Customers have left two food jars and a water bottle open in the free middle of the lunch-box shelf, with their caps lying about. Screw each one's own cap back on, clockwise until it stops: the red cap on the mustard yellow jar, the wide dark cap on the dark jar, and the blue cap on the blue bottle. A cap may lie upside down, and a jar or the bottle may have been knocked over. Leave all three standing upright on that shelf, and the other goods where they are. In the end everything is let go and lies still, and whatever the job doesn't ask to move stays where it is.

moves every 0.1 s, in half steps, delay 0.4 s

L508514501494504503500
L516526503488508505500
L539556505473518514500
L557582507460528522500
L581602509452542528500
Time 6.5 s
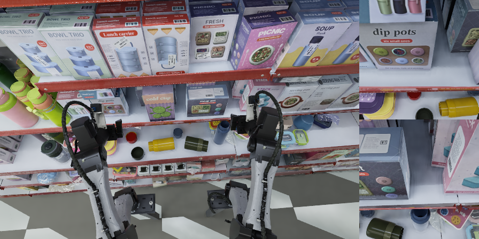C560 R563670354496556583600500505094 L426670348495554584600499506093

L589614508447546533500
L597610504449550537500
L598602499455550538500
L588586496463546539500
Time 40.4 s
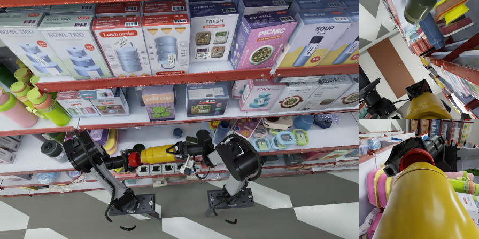C560 R483721332402517494484402490082 L448740334590531531487451586067

L506494499497500494490
R492506497502498500490 L506494499497500494490
R483510493506498501490 L506494499
R477512492504496500490 L506494499497500494490
R477514494 L506494499
R484506501 L504496500
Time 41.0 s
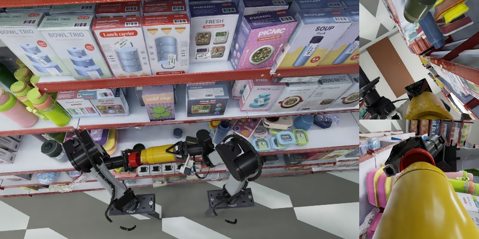C560 R483721332402517494484402490082 L448740334590530531486451586067

R492504505
R499504506
R501506506
R500506504
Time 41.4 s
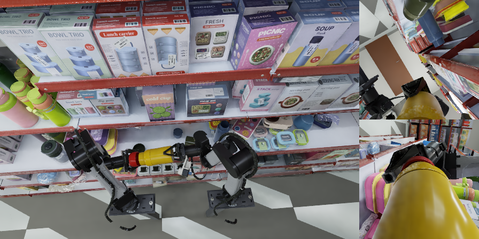C560 R479723330402517490485402487082 L449739334591529531485452587067

R500506504
R500508504
R500506504
R500508504
R500508504
R500508504
R500506504
R500506504
R500506502
R500506502
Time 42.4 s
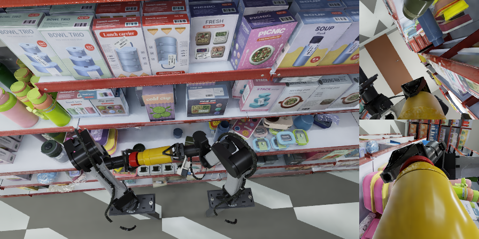C560 R479722330402516491485402486082 L449739334591528531485453587067

R500506502
R500506502
R500506502
R500504502
hold
R486504501
R472506502500504500490
R456508504
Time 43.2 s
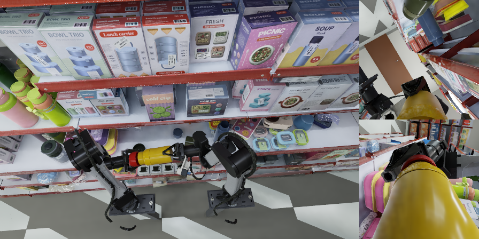C560 R479723330402517492484402487082 L449739334591528531485453587067

R450506506502506502490
R450508504
R452508502500504500490
R455506496 L503498494
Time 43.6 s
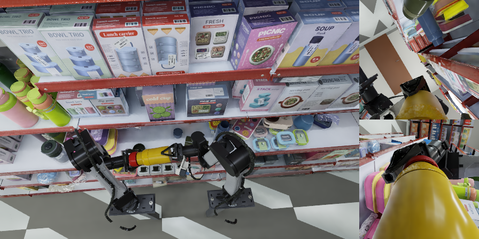C560 R477724330402517492484402487082 L449739334591528531485453587067

R457506492498498500490 L511496489494502497490
R465504487451504496490 L519496484492504495490
R471502487407512492490 L524494482491504493490
R473502484369518489490 L526494480491506493490
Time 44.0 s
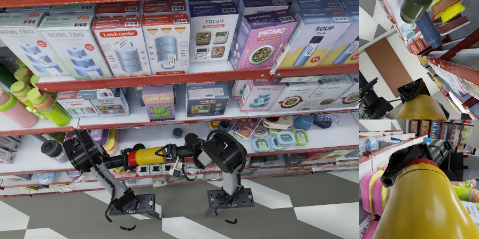C560 R470725331402517493484402486082 L447740335590529533485449585067

R474502482350520487490 L526492482491506493490
R476502482340522488490 L526492482491506491490
R483502485340522488490 L524494480489506493490
R482500483338522488490 L524494480489506491490
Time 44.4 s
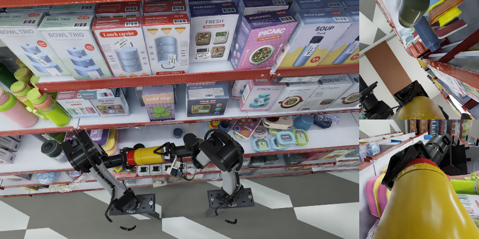C560 R468726332402516495483403516082 L445740336589531534485448584067

R484500483336522488490 L526492480489504491490
R484500483336522488490 L526492480489504491490
R484498481334522488490 L526492480489504491490
R484498481334522488490 L526492480489504491490
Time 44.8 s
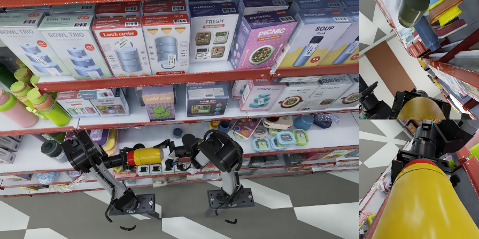C560 R467726331402517495486441579082 L445740336589531534485448584067

R484496481336522488490 L526490480489504491490
R484496481336522488490 L526490480489506491490
R484496481334522488490 L526490482491504491490
R484494483328524487490 L527488486495504492490
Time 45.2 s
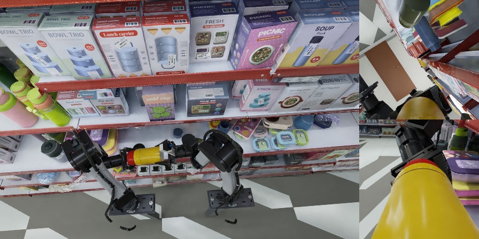C560 R467726331402518496499515599082 L445740336589531534485448584067

R500500500500500500490 L531486485495506492490
R500500500500500500490 L527486488499504492490
R502502500510500499490 L524484496512504495490
L523486490506504495490
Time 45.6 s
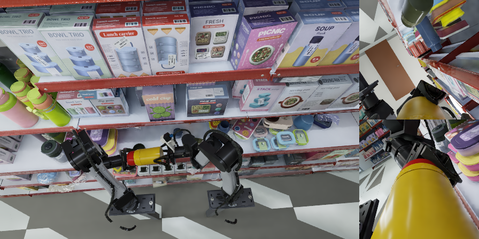C560 R467726331402518495506553585082 L445741335589531532485453587067

R502502496 L523486488504504496490
R502502496 L523486488501504494490
R502502498 L521486488502504496490
R500500500 L523486488502504496490
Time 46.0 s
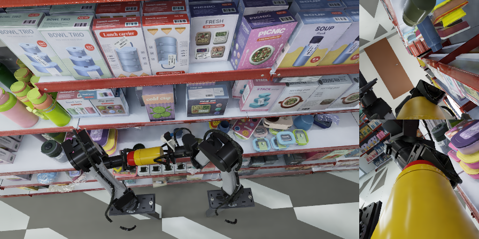C560 R467726331402518495506553584082 L446741335589531532485453587067

L523486486501504494490
L523486486501504494490
L521486486502504496490
L523486486501504494490
L521486486502504496490
L521486486502504496490
L521486486500504496490
L521486488502504496490
L521486488502504496490
L521486486502504496490
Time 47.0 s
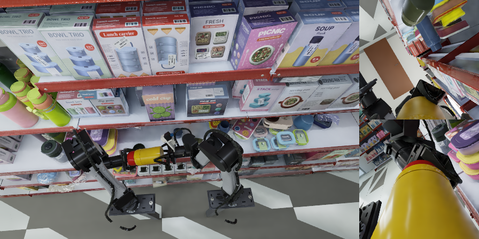C560 R467726331402518495505553585082 L446741335589531533484452587067

R500500500478504498490 L521486486502504496490
R498500500460508498490 L521486486502504496490
R498500500440510497490 L521486488502504496490
R500500500500500500490 L521486488504504496490
R500500500500500500490 L519486492510504497490
R502502500 L520486494514506499490
L519488492510506499490
L519488490508506497490
L519488490508506497490
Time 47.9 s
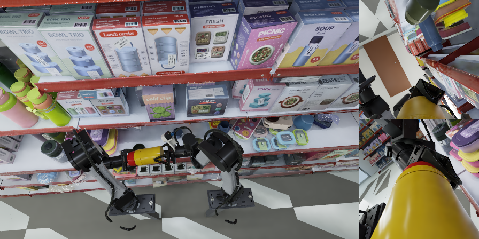C560 R467725331402517495505557582082 L446741335590531532483457589067

L519488490508506497490
L519488490508506497490
R500502498498500498490 L519488490508506497490
R500500500 L519488488506506497490
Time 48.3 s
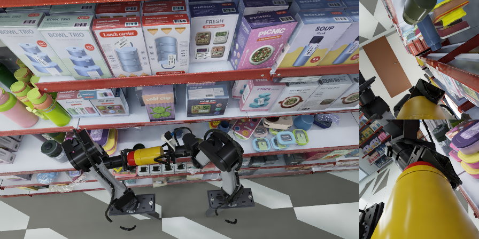C560 R468725332402517495505555583082 L446741335590530532483455588067

L519488488506506497490
L519490488506506497490
L519490488506506497490
L519490488506506497490
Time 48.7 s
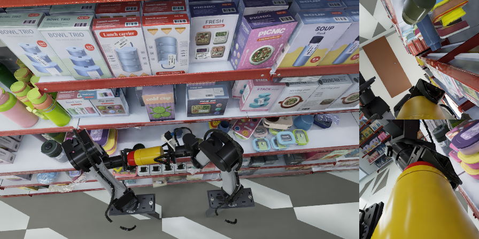C560 R468725332402517495505555584082 L446740335590530533483455588067

L519490488504506498490
L519490488504506498490
L519490488504506498490
L519490488504506498490
L519490488504506498490
L510494495502502500527
L500500500500500500527
L498500500500500500519
R498496500 L494500503
R498494500 L490496497499496506500
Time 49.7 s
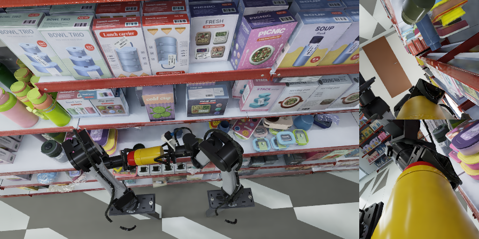C560 R468725332402517495505555583082 L447740335590530532484454587075

R498494500 L483490491495494510500
R498492500 L483484487492490519500
R498492500504500504490 L485482485490486527500
R498490500504500504490 L488484483491486531500
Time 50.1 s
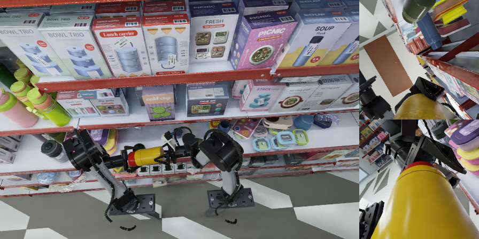C560 R468726331402518494506558581082 L447740335590530532484454587093

R498490502507500505490 L491490485489484533500
R498490502507500505490 L491494489489484531500
R498490502507500505490 L491496491489482531500
R498490502506500503490 L491498493489482531500
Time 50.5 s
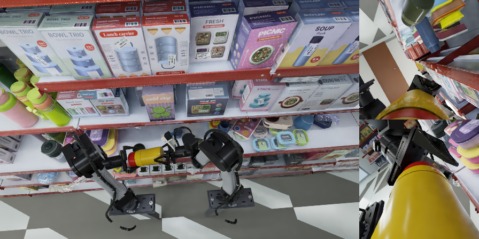C560 R468727331402519494506559581082 L447736333586537536484454587093

R498490502506500503490 L493498493489482533500
R498490502506500503490 L493500493489482535500
R498490502506500503490 L492500495489480535500
R498490502506500503490 L488502497489478535500
